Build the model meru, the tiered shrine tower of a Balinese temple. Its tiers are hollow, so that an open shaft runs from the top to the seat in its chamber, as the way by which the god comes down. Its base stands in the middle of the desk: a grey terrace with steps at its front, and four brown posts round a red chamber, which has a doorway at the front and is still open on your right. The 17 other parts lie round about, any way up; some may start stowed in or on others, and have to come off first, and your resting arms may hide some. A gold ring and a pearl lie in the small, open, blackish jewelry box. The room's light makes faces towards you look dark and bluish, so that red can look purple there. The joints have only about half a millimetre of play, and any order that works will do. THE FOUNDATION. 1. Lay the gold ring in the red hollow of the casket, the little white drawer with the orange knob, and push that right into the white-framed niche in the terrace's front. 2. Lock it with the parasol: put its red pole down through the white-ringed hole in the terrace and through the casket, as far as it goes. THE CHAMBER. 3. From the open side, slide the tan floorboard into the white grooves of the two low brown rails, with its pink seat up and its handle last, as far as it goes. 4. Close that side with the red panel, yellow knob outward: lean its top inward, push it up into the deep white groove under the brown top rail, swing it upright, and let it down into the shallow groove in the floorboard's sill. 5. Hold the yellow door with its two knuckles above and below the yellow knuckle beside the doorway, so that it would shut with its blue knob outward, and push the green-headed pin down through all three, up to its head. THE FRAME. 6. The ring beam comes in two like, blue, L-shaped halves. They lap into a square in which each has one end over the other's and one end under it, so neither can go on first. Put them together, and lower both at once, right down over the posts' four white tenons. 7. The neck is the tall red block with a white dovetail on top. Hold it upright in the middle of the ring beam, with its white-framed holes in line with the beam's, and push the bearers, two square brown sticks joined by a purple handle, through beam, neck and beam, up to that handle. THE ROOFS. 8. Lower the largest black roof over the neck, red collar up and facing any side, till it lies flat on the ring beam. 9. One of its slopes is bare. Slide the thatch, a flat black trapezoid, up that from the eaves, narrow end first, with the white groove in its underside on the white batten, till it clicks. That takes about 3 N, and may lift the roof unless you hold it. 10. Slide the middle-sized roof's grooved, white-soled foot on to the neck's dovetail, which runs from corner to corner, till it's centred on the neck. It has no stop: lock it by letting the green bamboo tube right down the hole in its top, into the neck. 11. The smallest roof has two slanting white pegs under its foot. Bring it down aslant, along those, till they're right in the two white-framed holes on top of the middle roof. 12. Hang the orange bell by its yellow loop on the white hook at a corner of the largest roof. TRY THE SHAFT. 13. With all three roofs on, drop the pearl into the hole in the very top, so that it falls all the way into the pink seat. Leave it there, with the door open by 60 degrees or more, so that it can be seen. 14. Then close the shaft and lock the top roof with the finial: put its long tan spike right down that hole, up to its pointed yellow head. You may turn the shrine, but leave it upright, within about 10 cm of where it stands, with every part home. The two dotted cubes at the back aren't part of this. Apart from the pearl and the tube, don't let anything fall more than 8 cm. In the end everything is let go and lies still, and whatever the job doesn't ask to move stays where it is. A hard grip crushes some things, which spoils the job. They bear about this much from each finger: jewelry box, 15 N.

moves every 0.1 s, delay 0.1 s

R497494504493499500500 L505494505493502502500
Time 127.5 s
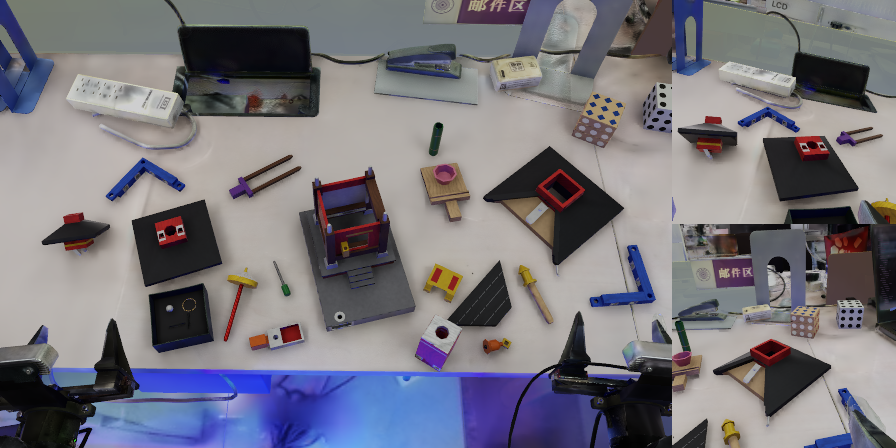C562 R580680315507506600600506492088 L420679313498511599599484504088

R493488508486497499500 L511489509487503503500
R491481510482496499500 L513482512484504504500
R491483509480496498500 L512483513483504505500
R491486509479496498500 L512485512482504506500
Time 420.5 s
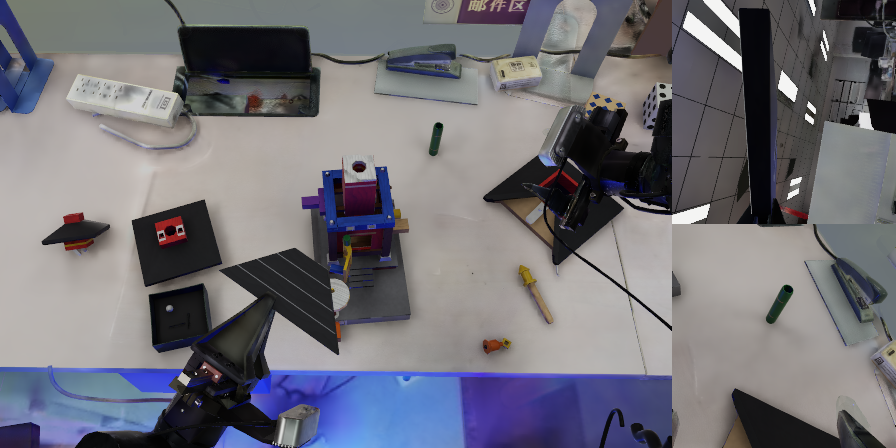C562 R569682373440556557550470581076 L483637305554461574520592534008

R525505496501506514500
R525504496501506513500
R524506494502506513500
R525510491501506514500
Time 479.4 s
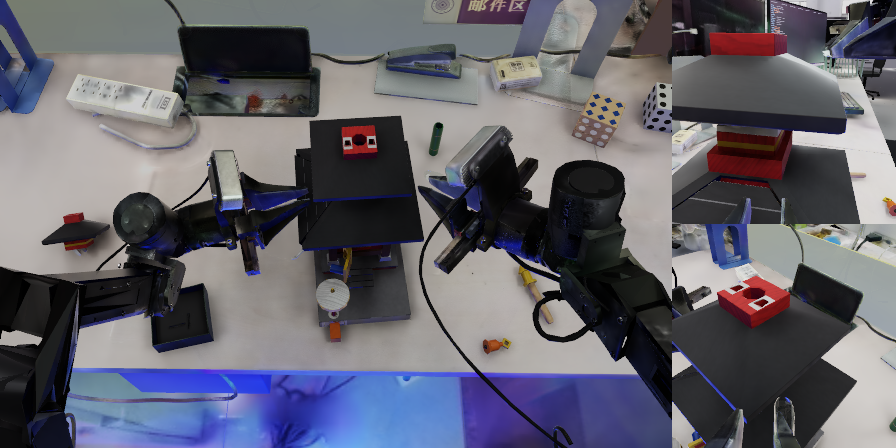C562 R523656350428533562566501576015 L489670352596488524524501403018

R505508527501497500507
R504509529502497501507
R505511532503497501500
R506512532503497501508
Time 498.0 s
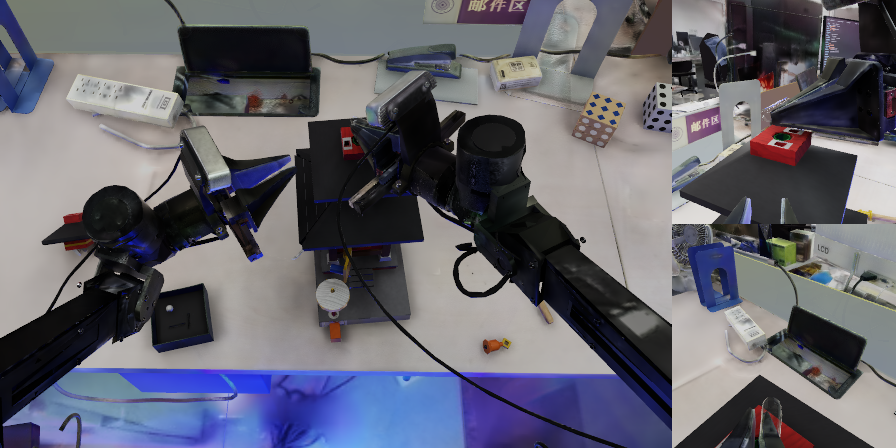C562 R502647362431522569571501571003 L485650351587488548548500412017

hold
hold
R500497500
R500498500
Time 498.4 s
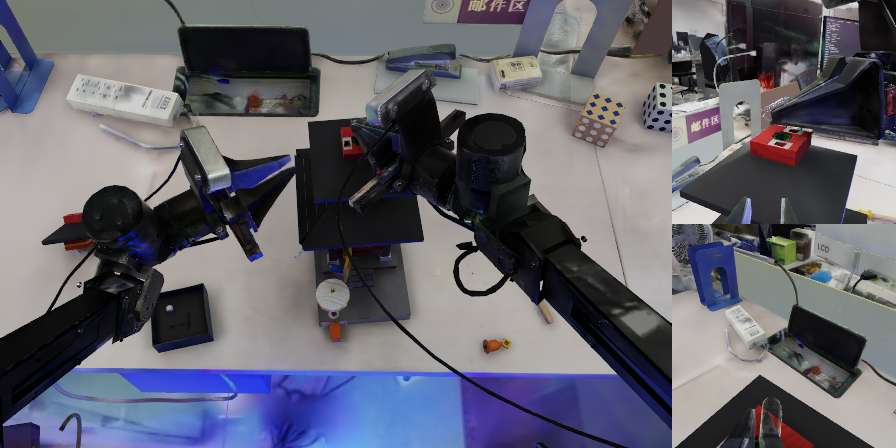C562 R502647361431523568571502571003 L485650351587488548548500412017

hold
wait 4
R505498495 L487500501499497500500
R510497491 L473501502498493500500
R512497489 L467509507497489501500
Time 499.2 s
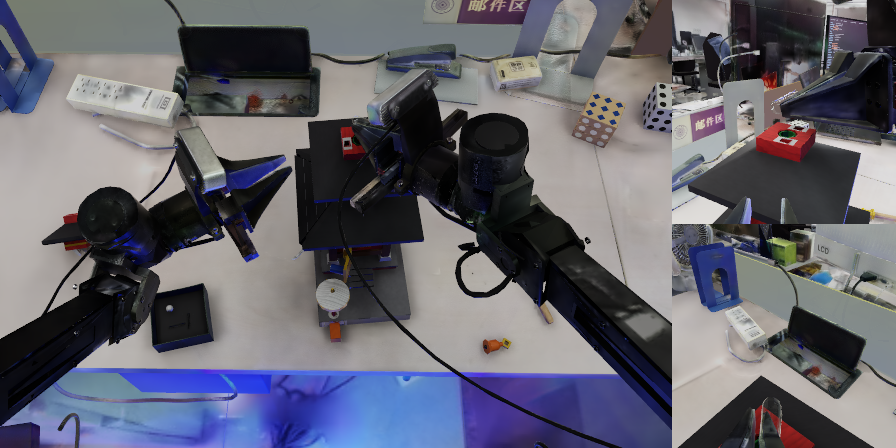C562 R503645360431522569571501571003 L480650351585489552552500415017

R512501490 L469518511496488501500
R510502490 L472521513495488501500
R505503494 L472521512496487501511
R501503498 L472522511496487501511
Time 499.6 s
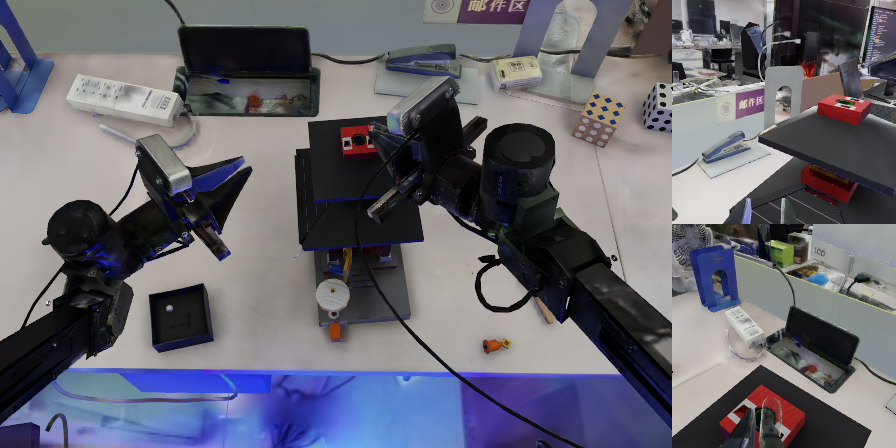C562 R507644356431522569571501570003 L468657355575494565565495424022

R500505500 L472520511497488501507
R500505500 L471520509497488502508
R500504500 L470523508496487502508
R500504500 L472522507497487502500
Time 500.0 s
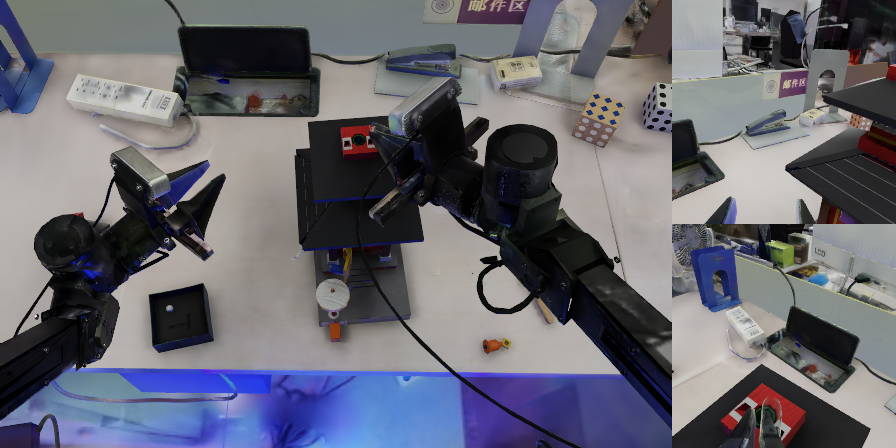C562 R507644356431522569571501571003 L457666359564499577577492437034

R500504500 L471521505497487502509
R500503500 L470522503496487502508
L471521503496488502500
L471522501496488503508
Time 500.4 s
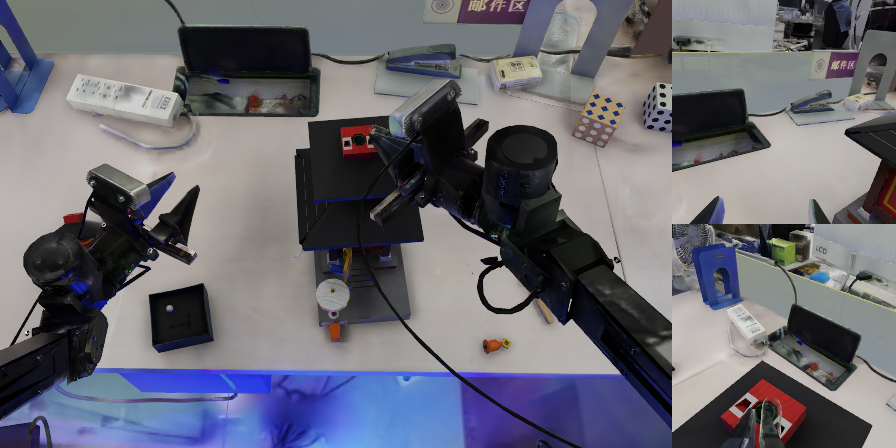C562 R507644356431523569571501571003 L446674360549505587587491451042

L470523499496488503508
L471522499496488503500
L471521497497488503509
L470522495496488503508
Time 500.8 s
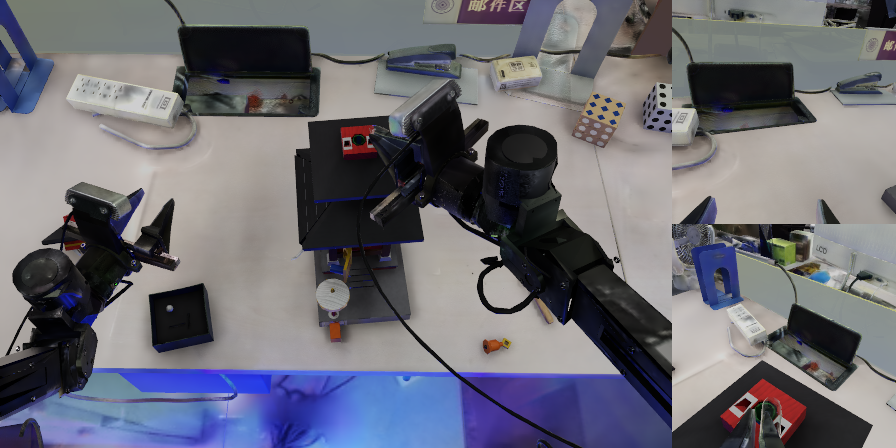C562 R507645356431523569571501571003 L434683359535513593594491466053

L471521495496488502500
L471520494496488503500
L470521491496488503500
L472520491496488503500
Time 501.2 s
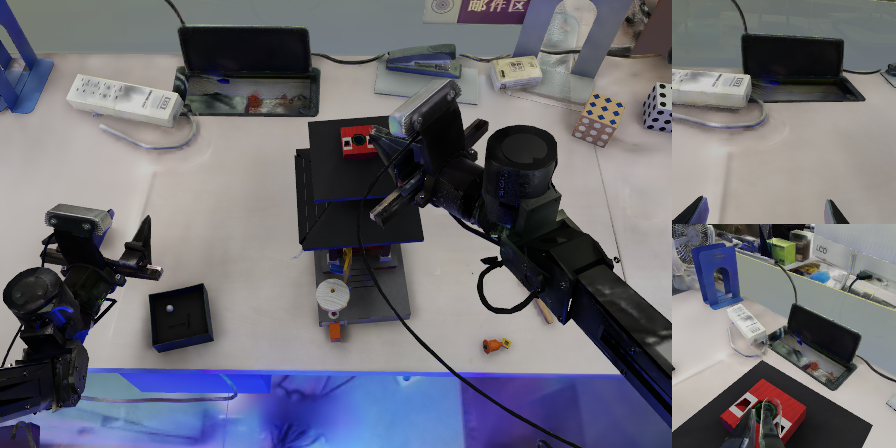C562 R507645356431523568571501571003 L423691356519520596598492483057

L473521489495488503500
L471521488495488503500
L472520488495489503500
L475518488495489503500
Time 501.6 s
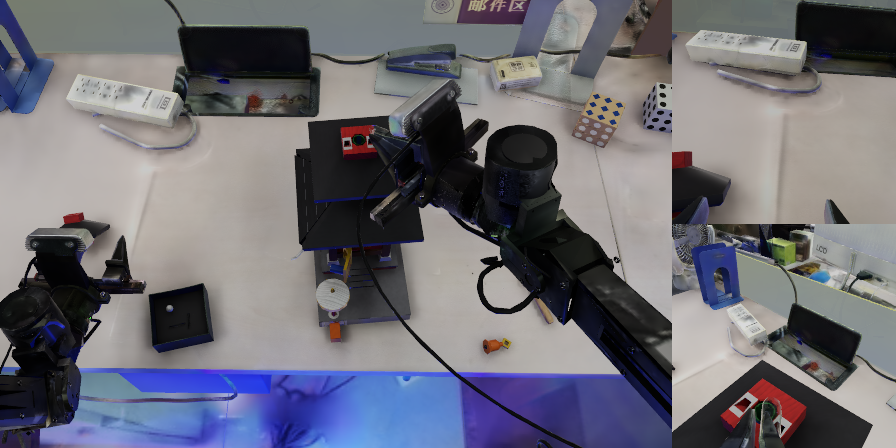C562 R507645356431523568571501571003 L412700351503527596600495499057

L479516488496491503500
L482514490496492503500
L485511492497493502500
L489509494498495502500
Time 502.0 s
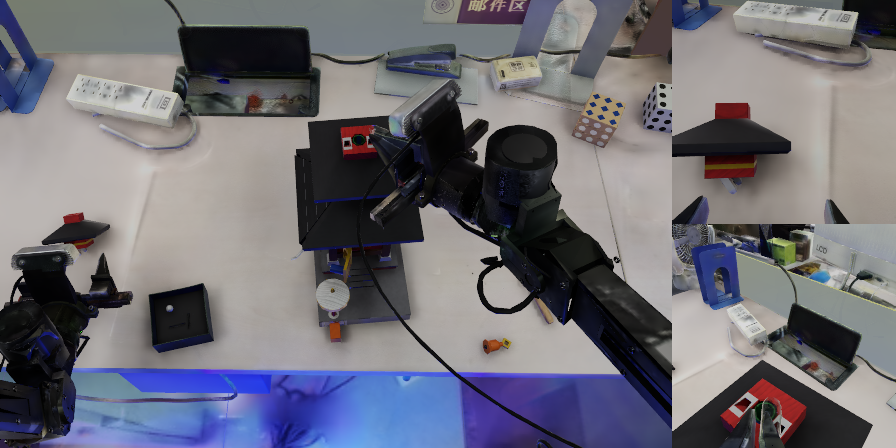C562 R507645356431523568571501571003 L405705347491532594599498510057

L491509498498496501500
L493507501
L494505503499498501500
L495504504
